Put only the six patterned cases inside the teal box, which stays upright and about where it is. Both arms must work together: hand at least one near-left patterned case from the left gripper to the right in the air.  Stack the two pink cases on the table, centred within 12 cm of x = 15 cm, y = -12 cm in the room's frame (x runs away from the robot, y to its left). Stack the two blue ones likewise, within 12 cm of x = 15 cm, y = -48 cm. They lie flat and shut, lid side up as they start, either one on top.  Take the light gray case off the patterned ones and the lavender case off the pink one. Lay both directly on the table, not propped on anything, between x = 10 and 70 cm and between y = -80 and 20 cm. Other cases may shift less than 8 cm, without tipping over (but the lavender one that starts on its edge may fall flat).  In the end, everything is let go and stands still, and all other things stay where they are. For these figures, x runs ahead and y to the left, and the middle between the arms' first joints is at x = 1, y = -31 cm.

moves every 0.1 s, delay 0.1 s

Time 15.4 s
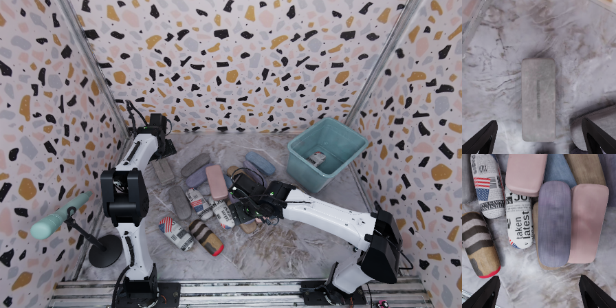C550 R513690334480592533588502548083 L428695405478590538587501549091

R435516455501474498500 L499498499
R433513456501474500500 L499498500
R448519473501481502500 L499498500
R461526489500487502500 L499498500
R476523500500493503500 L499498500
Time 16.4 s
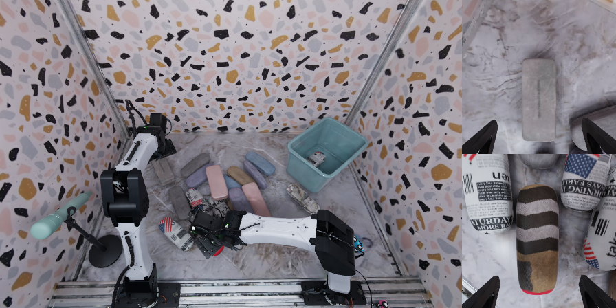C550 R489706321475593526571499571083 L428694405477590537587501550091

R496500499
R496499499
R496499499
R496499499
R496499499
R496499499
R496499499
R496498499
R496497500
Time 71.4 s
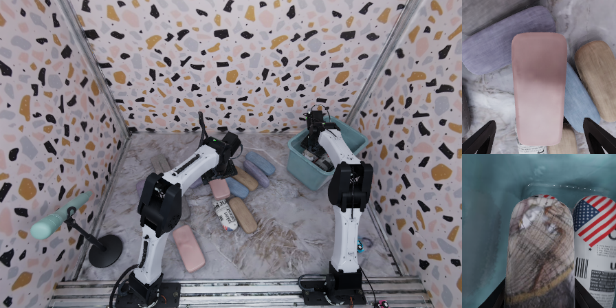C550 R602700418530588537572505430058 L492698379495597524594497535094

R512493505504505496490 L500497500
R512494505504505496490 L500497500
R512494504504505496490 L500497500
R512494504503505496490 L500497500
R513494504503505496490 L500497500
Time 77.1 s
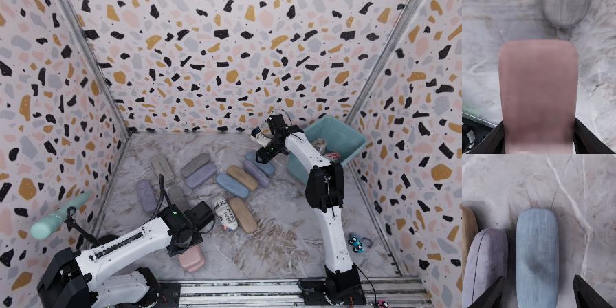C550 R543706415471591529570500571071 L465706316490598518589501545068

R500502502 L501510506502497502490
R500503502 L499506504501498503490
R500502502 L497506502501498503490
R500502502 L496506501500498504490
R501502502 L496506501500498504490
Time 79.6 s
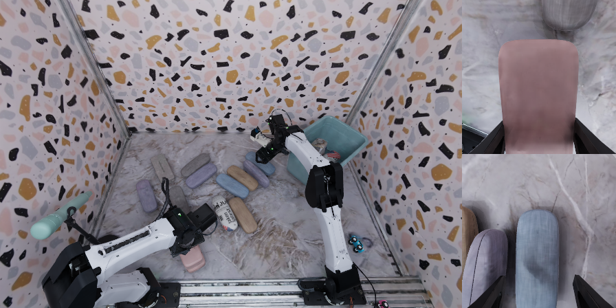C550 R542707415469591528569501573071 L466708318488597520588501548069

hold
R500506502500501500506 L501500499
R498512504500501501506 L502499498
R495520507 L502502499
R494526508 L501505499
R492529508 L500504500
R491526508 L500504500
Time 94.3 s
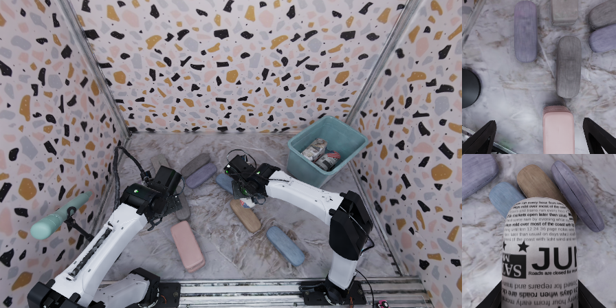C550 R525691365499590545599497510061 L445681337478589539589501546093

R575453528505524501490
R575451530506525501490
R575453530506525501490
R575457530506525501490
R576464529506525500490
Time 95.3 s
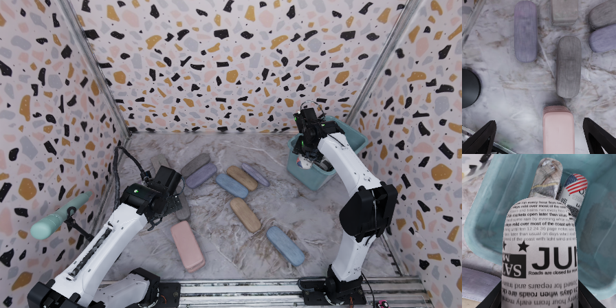C550 R588673394530587539583496444061 L445681337478589539589501546093

R569501530502524498490
R564510528501522499490
R545530520498516499490
R529544515497510500490
R515546509497505500490
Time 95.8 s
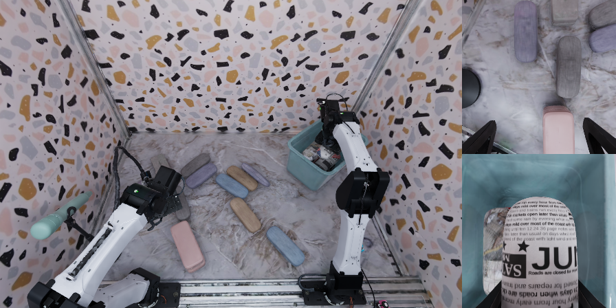C550 R613684404540588526565493424061 L445681337478589539589501546093

R509541513499503500490
R507529515502502500490
R505521514503502500490
R505509509504502500490
R503501506504502500490
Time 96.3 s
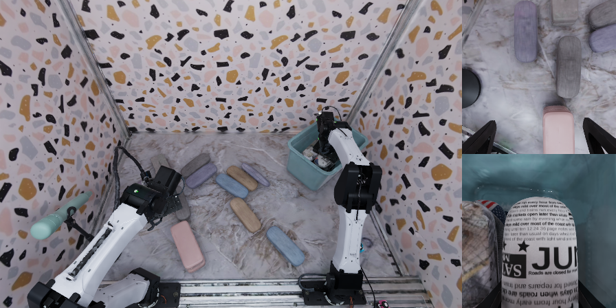C550 R615698407540589521564489424061 L445681337478589539589501546093

R502497505504501500490
R501496504503501500490
R501496502
R501496502
R501496502
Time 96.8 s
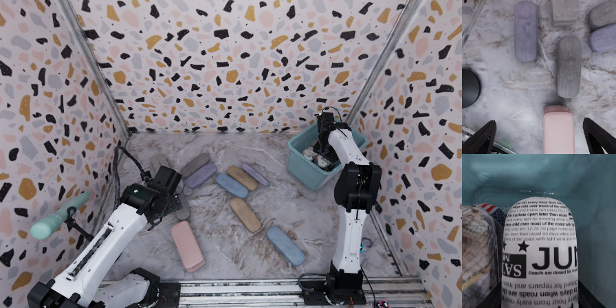C550 R615699408540589523564491424061 L445681337478589539589501546093

R501496502
R501496502
R501496502
R501496502
R501496502
R501496502
R501496501
R501497501
R501497501
R501497501
R500497500
R500497500
R500497500
R500497500
R500497500
R500497500
R500497500
R500497500
R502502501
R502506502
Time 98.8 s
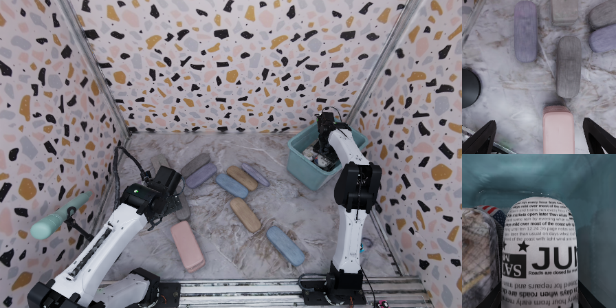C550 R615699408540589523564491423061 L445681337478589539589501546093

R503510502500501500490
R503512504
R503514504499501500490
R503518504
R502516503498500500514
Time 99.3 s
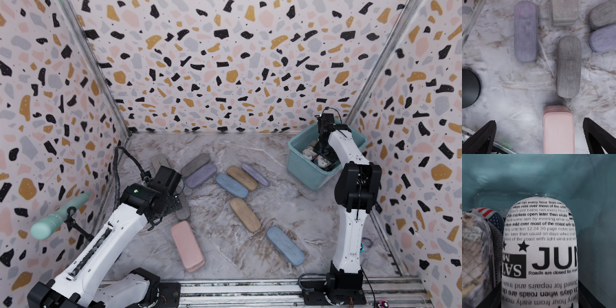C550 R617701409540588523563492422061 L445681337478589539589501546093

R501512502498500500514
R500508501499500500513
R500508500
R500508500
R500508499
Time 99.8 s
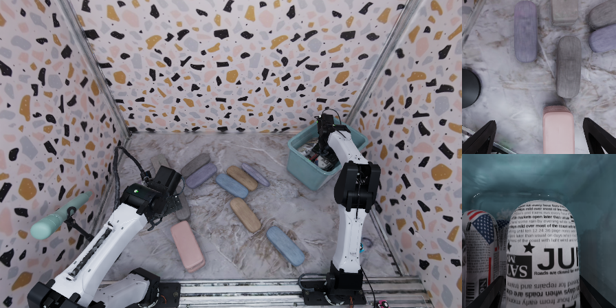C550 R617702410541588524562492422074 L445681337478589539589501546093

R500508498
R500508498
R497497496
R495486494499499500500
R491464489501498499500
R487443487504498499500
R484421485507497499500
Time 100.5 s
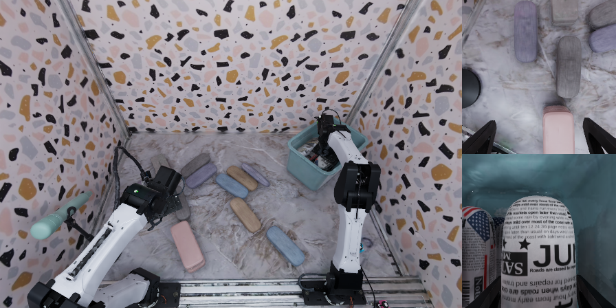C550 R617701407540589521562490422074 L445681337478589539589501546093

R479406484509496498500
R462418479505487499500
R447440473499478499500
R429470468492467499500
R418488469489460499500
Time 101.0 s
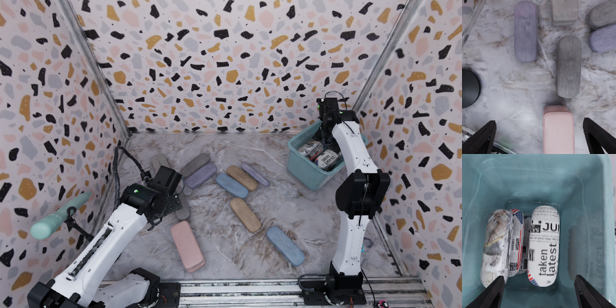C550 R603673403537586536574497433074 L445681337478589539589501546093

R414500469487455500500
R414502472488454501500
R416503474490454502500
R415504474491453502500
R415507474492453503500
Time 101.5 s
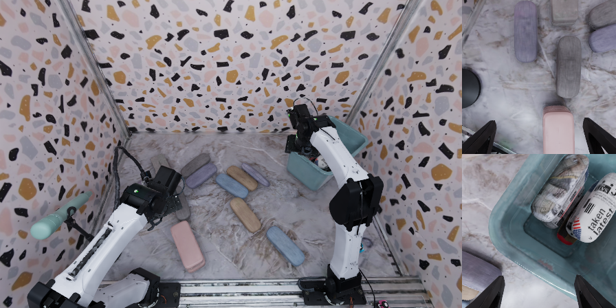C550 R570677394517592536598489482074 L445681337478589539589501546093

R415509475492453503500
R416513475492453503500
R417518476492454503500
R417527477490454503500
R416534479490455502500
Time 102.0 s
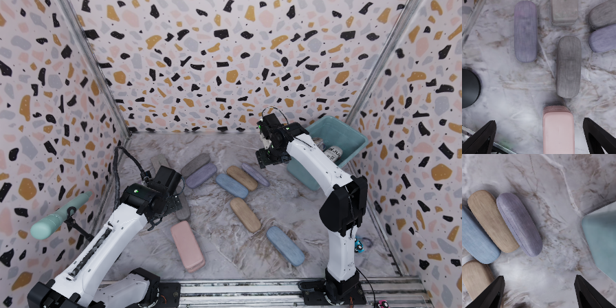C550 R538683385496595530593492537074 L445681337478589539589501546093

R418537479490455502500
R420537477490456503500
R440538484492467503500
R462540489494478502500
R481533494496488502500
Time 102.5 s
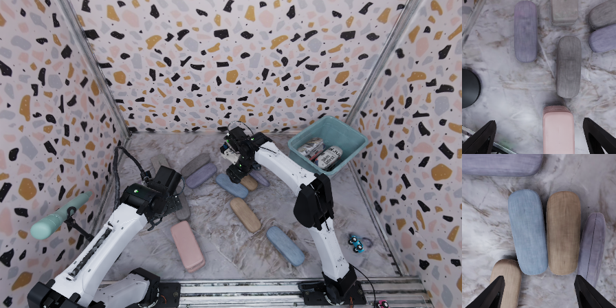C550 R512699380486598516568498574074 L445681337478589539589501546093

R488527498498493502500
R490518499498494502500
R491512498498495502500
R492510496497495502500
R493508495497496502500
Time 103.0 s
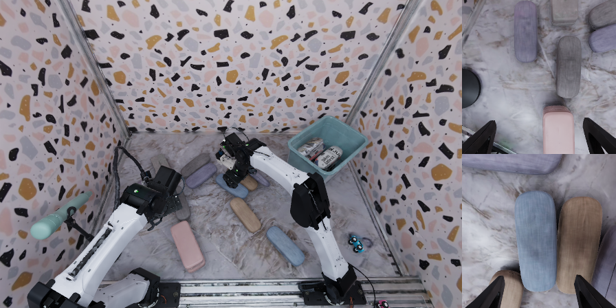C550 R510703381484597517566498575074 L445681337478589539589501546093

R494508494497496501500
R495509494496496501500
R496508493496496500500
R496508493496496500500
R496509493496496500500
R496508493496496500500
R496508493496496500500
R496508493496496500500
R496508493496496500500
R496508493496496500500
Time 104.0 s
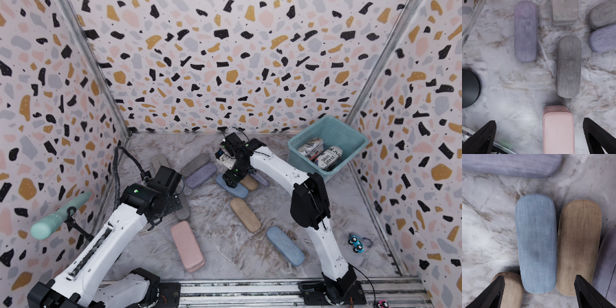C550 R510704381483597517565498576074 L445681337478589539589501546093

R497507494497497500500
R498504496498498500500
R499500497
R500500498
R500500498
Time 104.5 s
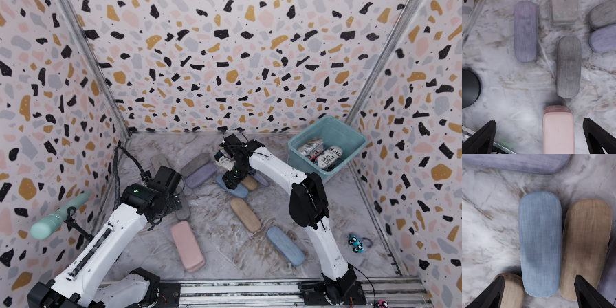C550 R509706380483598514563500577074 L445681337478589539589501546093

hold
R500500498
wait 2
R498507499499499500500
R497514499499498500500
R495523500
R492531501500497500500
R490533503
R488532505501497502500
R487526506502498502500
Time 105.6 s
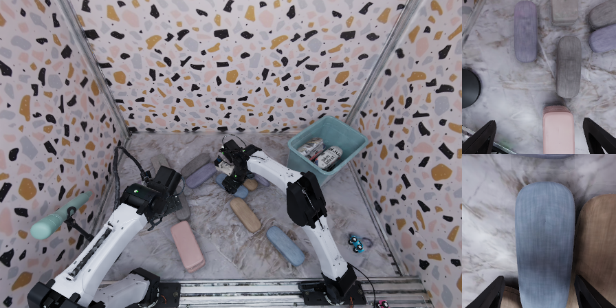C550 R509716380484598511562501579074 L445681337478589539589501546093

R489523506502499502500
R491518505
R493514504
R494510503
R496506502
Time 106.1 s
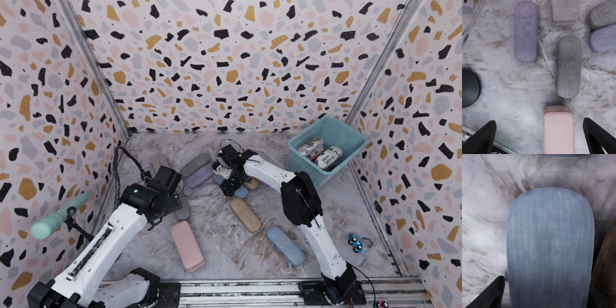C550 R507722381482598511561502579074 L445681337478589539589501546093

R497505501502500500460
R497504501501500500460
R498504500501500500460
R498504500501500500460
R498504500501500500460
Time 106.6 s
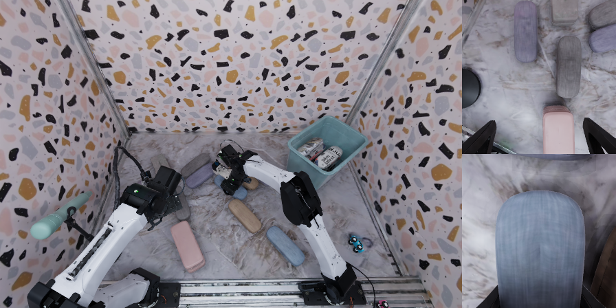C550 R506722381482598512561502579060 L445681337478589539589501546093

R498504500
R496493498
R495483496
R494461492
R492440488
R510441473502503501490
R532452456502506501490
R551463442501508500490
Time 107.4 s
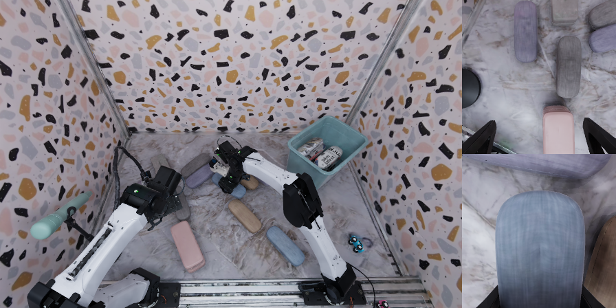C550 R509713372485599508560503580060 L445681337478589539589501546093

R549462449505509503490
R541463458509510506490
R541467458510510506490
R542471457509510505490
R543473455508510504490
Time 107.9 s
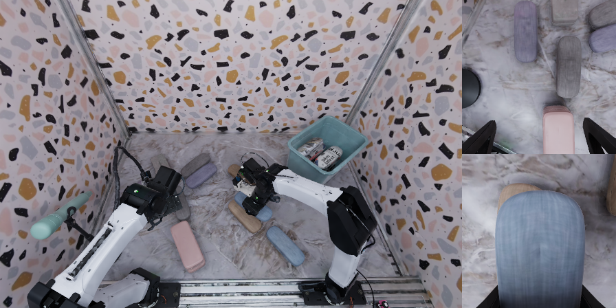C550 R532706346487599508567503574060 L445681337478589539589501546093

R544475454507510504490
R546477452506510503490
R548480450505510502490
R551482448503510501490
R538501463502508500490
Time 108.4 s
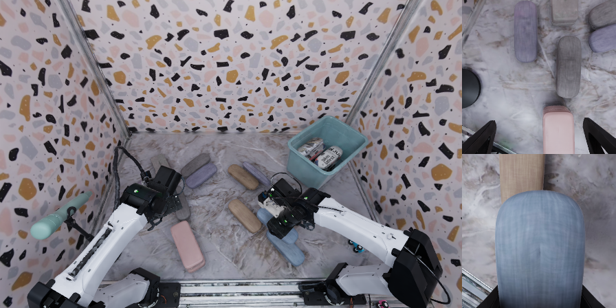C550 R550699325484598515573502568060 L445681337478589539589501546093

R524519478501506499490
R511527492501505498490
R502522501502503500490
R495506509505503503490
R494498511506503504490
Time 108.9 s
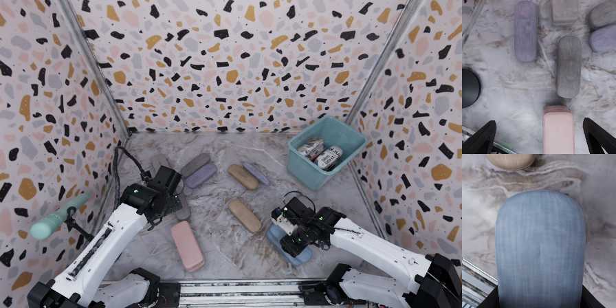C550 R557708317488599511576502565060 L445681337478589539589501546093

R495495509506503503490
R497495507505503502490
R499495506504502502490
R499495505504502502490
R499495505504502501490
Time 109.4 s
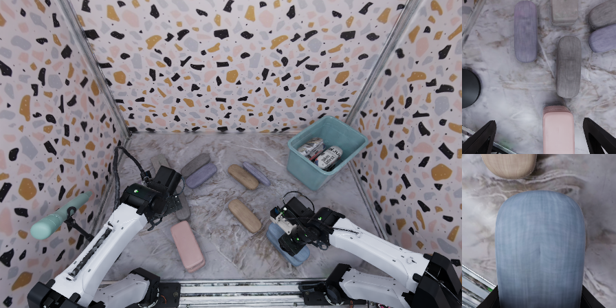C550 R556708318486598513576502565060 L445681337478589539589501546093

R499495505504502501490
R499495505504502501490
R499495505504502502490
R499495505504502502490
R499495504503502502490
R499495504503502501490
R499495503503502501490
R499495503503502501490
R499495503503501501490
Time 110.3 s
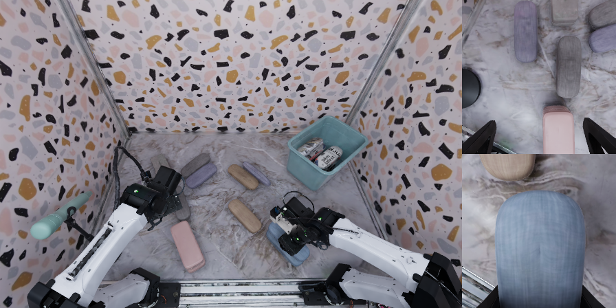C550 R556708319486598514576501564060 L445681337478589539589501546093

R500495504503501501490
R500495504503501501490
R499495504503501502490
R499495503503501502490
R499495503503501502490
R500496503503501501490
R500495504503501501490
R500495503503501502490
R499495503503501502490
R500501503503501502490
R501507502503502502490
R501509501503502502490
R500507503504502502490
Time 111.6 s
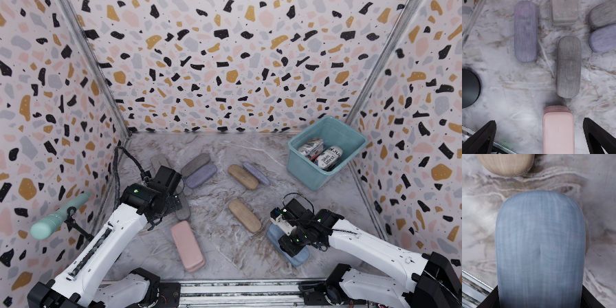C550 R557711317487598513577501564060 L445681337478589539589501546093

R498504505505502503490
R497503506505502503490
R497501505504501502490
R498500504503501501490
R500499503502501501526
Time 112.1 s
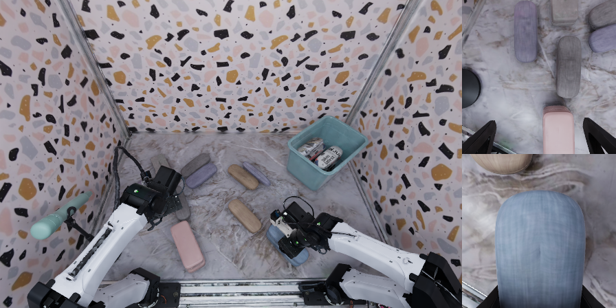C550 R557713318485598516577501564060 L445681337478589539589501546093

R500499502502502500526
R500499502502501500523
R501499502
R501499502
R501499502
R501499502
R501499502
R501499502
R501489501
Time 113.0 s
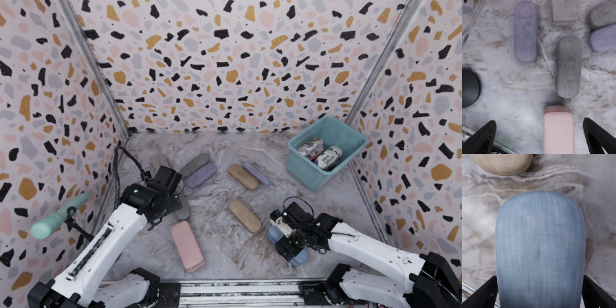C550 R557713318485598516577501564085 L445681337478589539589501546093

R501479500
R502459499
R502441498
R503435496
R507437492
